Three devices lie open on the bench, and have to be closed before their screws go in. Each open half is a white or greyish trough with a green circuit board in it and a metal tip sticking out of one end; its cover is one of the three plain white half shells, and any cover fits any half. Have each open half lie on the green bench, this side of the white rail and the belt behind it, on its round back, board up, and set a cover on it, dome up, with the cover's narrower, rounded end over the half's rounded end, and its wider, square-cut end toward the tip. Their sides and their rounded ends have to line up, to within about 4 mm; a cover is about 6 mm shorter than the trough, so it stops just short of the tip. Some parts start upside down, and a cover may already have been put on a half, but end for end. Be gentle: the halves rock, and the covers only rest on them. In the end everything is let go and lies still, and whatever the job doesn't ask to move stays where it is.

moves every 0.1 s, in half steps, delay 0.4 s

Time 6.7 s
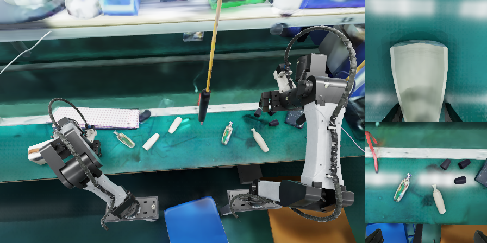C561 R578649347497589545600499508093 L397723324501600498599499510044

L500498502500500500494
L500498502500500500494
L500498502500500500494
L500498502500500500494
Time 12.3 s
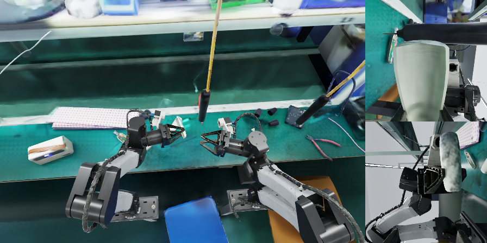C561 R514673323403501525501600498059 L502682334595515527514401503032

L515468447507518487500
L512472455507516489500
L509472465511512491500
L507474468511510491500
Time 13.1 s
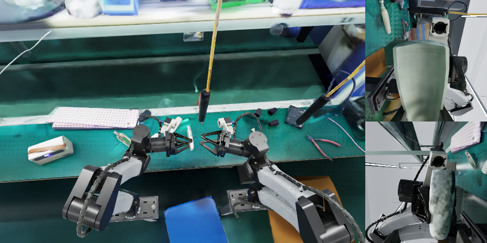C561 R514673323403501525500600499059 L508676321600504508504400506032

L502482476511506493500
L502482482511504493500
L499484486510502495500
L499488486510502495500
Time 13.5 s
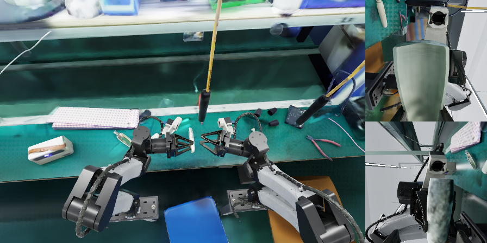C561 R514673323403501525500600499059 L509676318600503504503400507032

L499490486510502497500
L499490486510502497500
L499490490510500497500
L499490494508500497500
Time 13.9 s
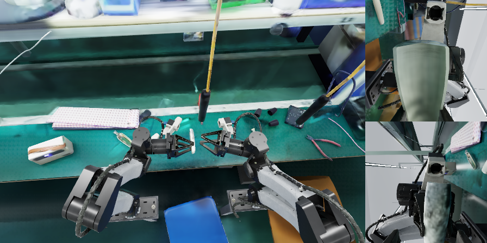C561 R514673323403501525500600499059 L509675317600502503502400507032

L500494498506500499500
hold
hold
hold
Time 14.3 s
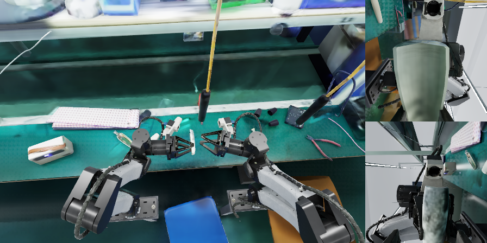C561 R514673323403501525500600499059 L509674316600501502500400504032

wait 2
R488500501
R476502504
R478502504
R479494512
R483486517506506504500
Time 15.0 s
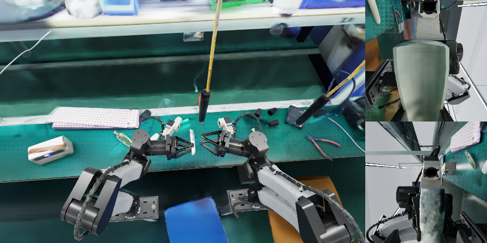C561 R514673323403501525500600499059 L509674315600500502500400502032

R479480516508504505500
R481478516508504505500
R483474517508504505500
R482468519509504507500
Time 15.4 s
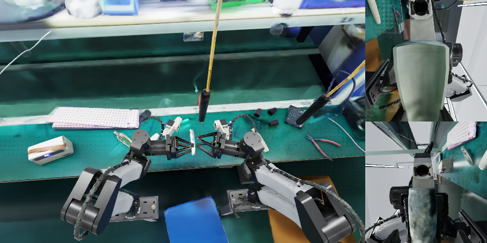C561 R510676322403504524502600495059 L509674315600500502500400502032

R480468520509504507500
R482470519509502507500
R489470517509502507495
R493470515509502507495
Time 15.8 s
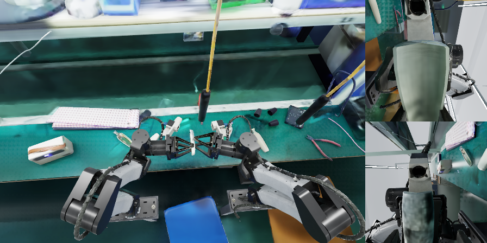C561 R508677322403504525503600494059 L509674315600500502500400503032

R493470511509502507494
R493470511507502507494
R495472510507500507494
R495476510506500504494
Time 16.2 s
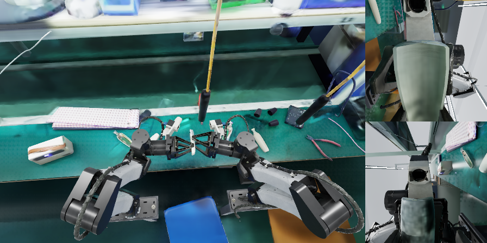C561 R506677323403504525503600495054 L509674316600500502500400502032

R497486506502500502494
R500494502
hold
hold
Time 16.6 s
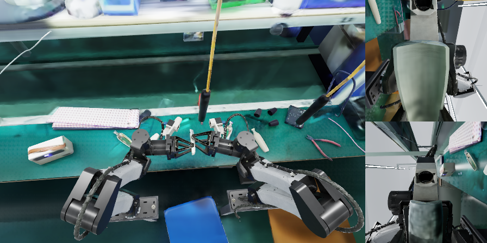C561 R506674324403501526501600498047 L509674316600500502500400502032

hold
hold
R500500498500500500495
R500500498500500500495
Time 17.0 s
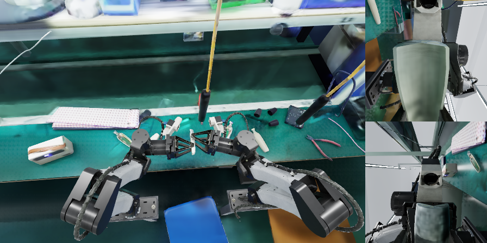C561 R505674325403501526500600498043 L509673316600500502500400502032

R500498500502500500494
R500496500502500502494
R500496500502500502494
R500494500504500502494
R500494500504500502494
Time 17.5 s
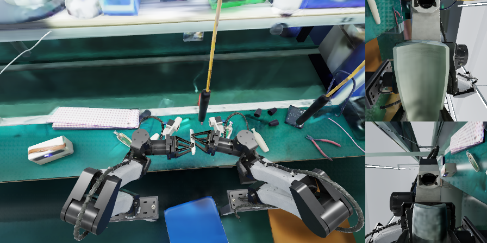C561 R505674325403502526501600497038 L509673316600500502500400502032

R500494500504500502495
R500494500504500502507
R500494500
R500494500
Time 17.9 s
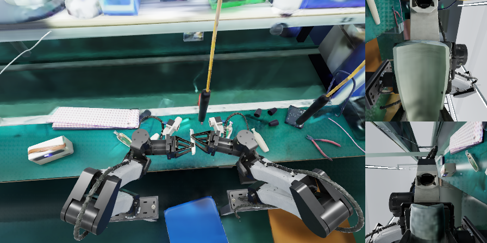C561 R506674325403502526501600497034 L509673316600500502500400501032

R500496500
R500496500
R500496500
R500496498
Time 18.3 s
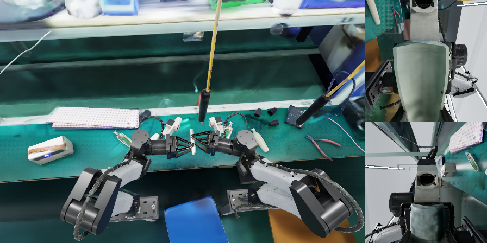C561 R505674325403502526501600497034 L509673316600500502500400501032

R502496498 L500504498
L500504498
L500504498
L500504498
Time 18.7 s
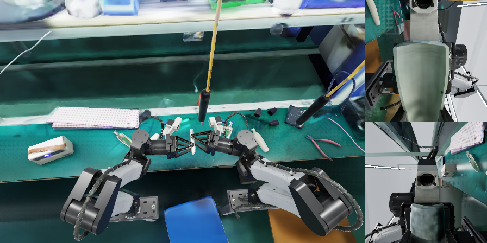C561 R505674325403501526501600498034 L509673316600500502500400501032

L500504498
L498504498
hold
hold
hold
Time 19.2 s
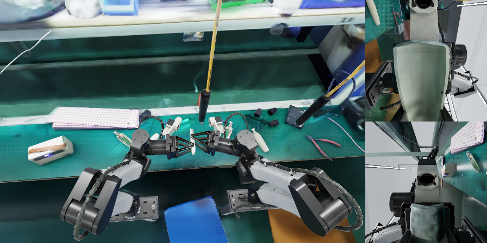C561 R506674325403501526501600498034 L509673316600500502500400501032

hold
L500504500
L500504498
L500504500498500500514
L498504500498500500505
L498504502498498500522
R498508502 L498504502498498500516
R504510500494500497500 L490504501500498500512
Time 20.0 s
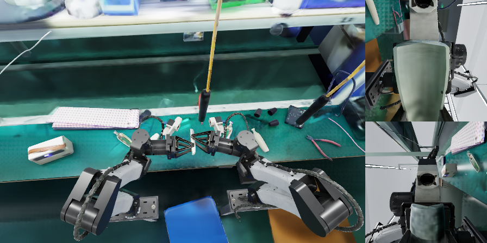C561 R506674325403500526500600499034 L509673315600500502500400501036

R510516499492500495500 L484498503
R524522500491502489500 L471504514506492503500
R538526499489506485500 L460510523505488506500
R546542506486512473500 L463526539509478517500
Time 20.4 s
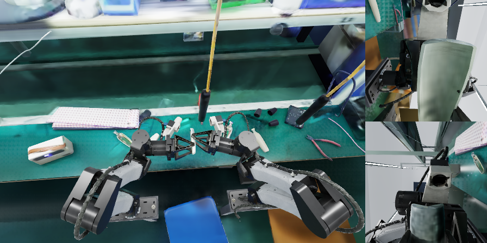C561 R506672325403498526498600501034 L509674315600500501500400504057

R544572508477514460500 L472532548514474523500
R539602515464516447500 L481536559519472532500
R540610520461520442500 L484536575523470540500
R543614518461522438500 L483536577524472546500
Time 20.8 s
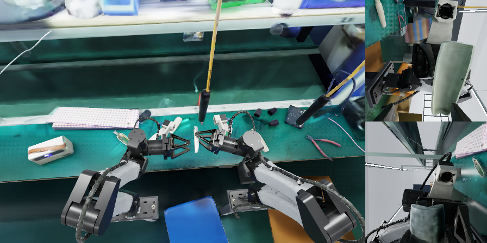C561 R511668325405497531499600507034 L504677319600504509503400506058

R549616516461524436500 L482536575526476550500
R551612514463522435500 L480538571523484556500
R555608513465522435500 L480542567521488558500
R557606509466520433500 L480538565519494560500
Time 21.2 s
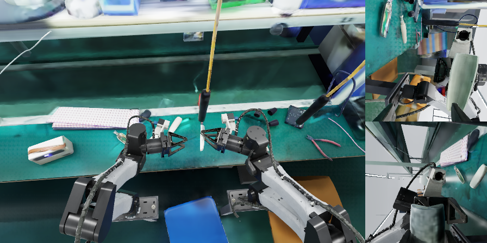C561 R516674329410517539518598500034 L502684327596520521519402505058

R560606505466520433500 L483538559519500560500
R562602501466518433500 L483534555517506562500
R562596499468516433500 L483530553517510560500
R562590497470514433500 L484528551515514559500
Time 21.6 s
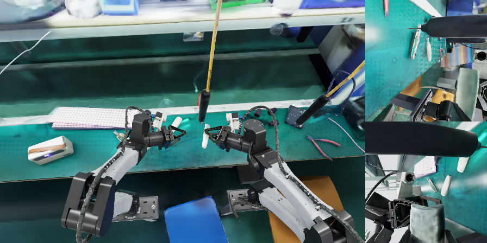C561 R522681334422541548541590490034 L498691336585543530544410503058

R561586495472512433500 L482526551513518559500
R563586493470510431500 L482526549511522559500
R565582491470510431500 L482524549509524557500
R567578492470508431500 L482522545507526555500
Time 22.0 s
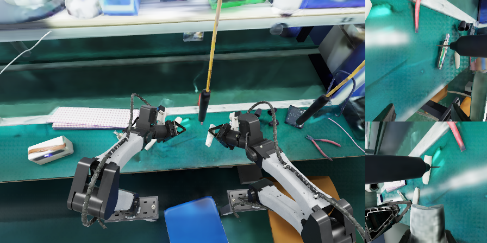C561 R529691339442564550562575477034 L496698344571565529568426499058

R569576488472506431500 L482522543505530555500
R571574488470506429500 L482520541502532552500
R571572486470504429500 L483518539500536552500
R570566484470504431500 L481520537498536550500
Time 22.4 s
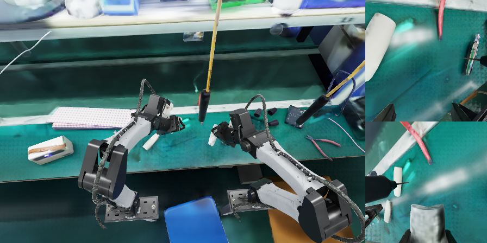C561 R535698342463580547578554468034 L494703351553582522585447491058

R572560482470502433500 L481520533498538550500
R561546473472502447500 L484510521499528536500
R553538470476500456500 L484508519497530534500
R547530466477500464500 L484504519495528532500
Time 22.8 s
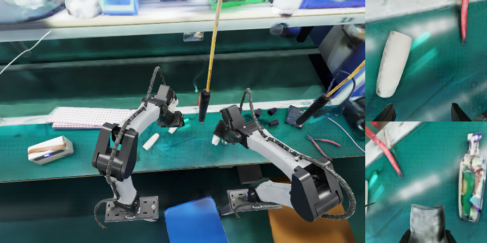C561 R540706346487590542588530463034 L492708358535593513593469479058

R541530465477500466500 L490504525498528528500
R537528463478500472500 L492506521496526526500
R533524463478498476500 L493504515496524522500
R531522461478498480500 L494502518496524522500
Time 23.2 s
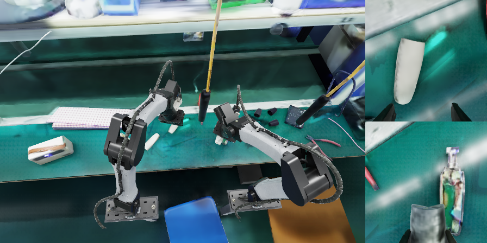C561 R545709348502592539591515461034 L490711361519598506593484468058

R529522460478498480500 L495500516496522520500
R529522460478500480500 L495500516496522518500
R525520464479500482500 L495500514496520518500
R521516468483500487500 L495498510497516514500
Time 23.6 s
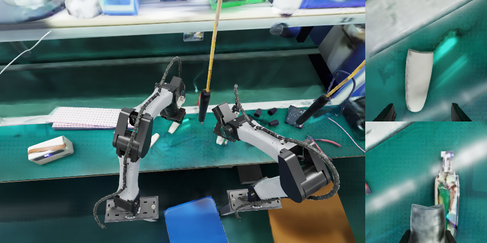C561 R546709348506592539591511461034 L489713364510600501591492459058

R514510475489500491500 L499494506499512508500
R510506481492500495500 L500492504502508504500
R507504489 L501490506502506502500
R503502492 L503490508504506502500
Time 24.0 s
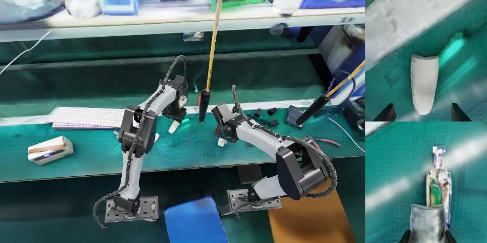C561 R548712345512593534592503460034 L488715366502600498588497452058

R502502496 L505490508504504502500
L505492508
L504496504
L502502502
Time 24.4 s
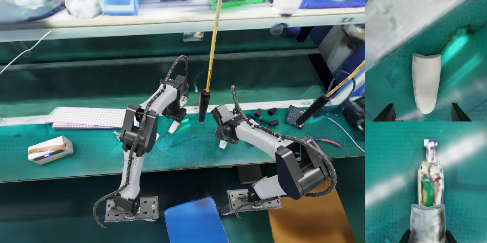C561 R549712344514594531592500460034 L488714365500600497587498450058

hold
hold
hold
hold
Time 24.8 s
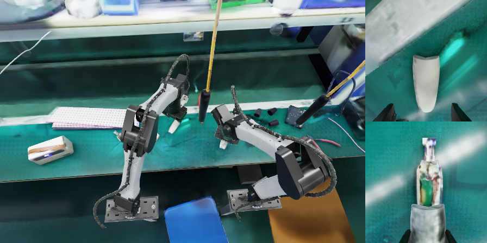C561 R549712343514594531592500460034 L488713366500600498586500449058

hold
R504504504
R505506510
R512510527498500502500
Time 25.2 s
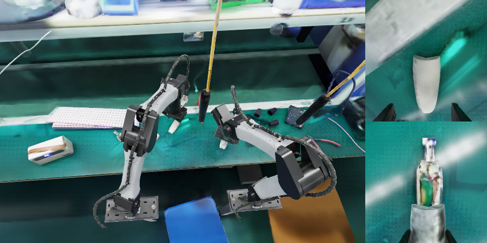C561 R549712343514594531592499461034 L488714366499600498586500449058

R517516540496500502500
R513516539
R502508542
R496504542503496506500
R496504542501496506500
R497506538501498506500
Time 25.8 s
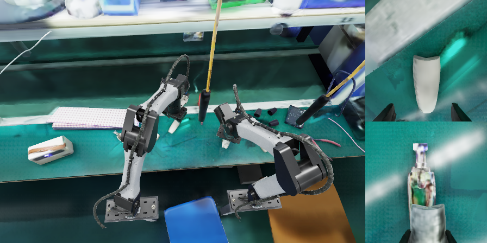C561 R553715346516595527591496459034 L488714366499600498586500449058

R493506532501498506500
R494508528504498504500
R494510526
R494510524
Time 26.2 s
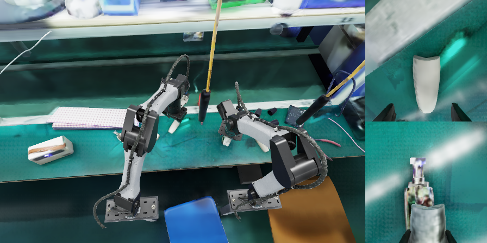C561 R555717349515595526592497460034 L488714366499600498586500449058

R496510520
R495508516
R495506514
R495506510
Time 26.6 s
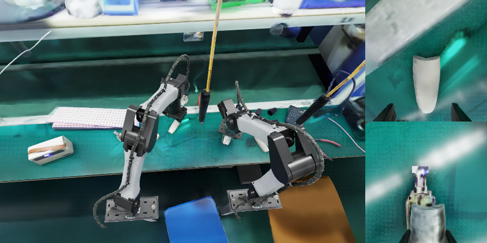C561 R555718351514595527592498461034 L488714366499600498586500449058

R495506508
R495506508
R495506508
R497504508
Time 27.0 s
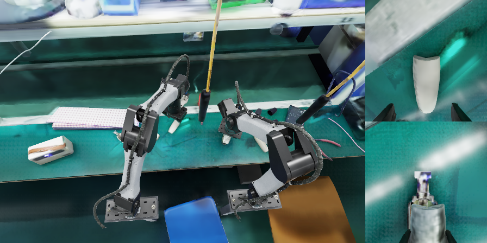C561 R555718352514595528592498461034 L488714366499600498586500449058

R497500508
R497496508
R495496508
R497496506
